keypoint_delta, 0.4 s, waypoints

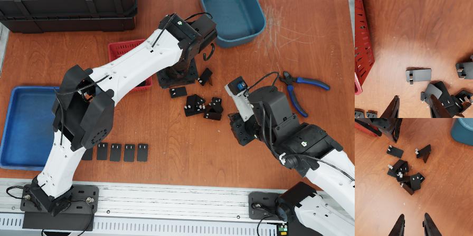R 158 723 207, -32 82 48, 84 0 55, 26. L 8 786 316, -5 100 0, 98 5 21, 37. Camera 855, 2 96 26, 100 -2 0

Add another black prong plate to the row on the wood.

R500500500504500502496500498 L501505496500500496492497494
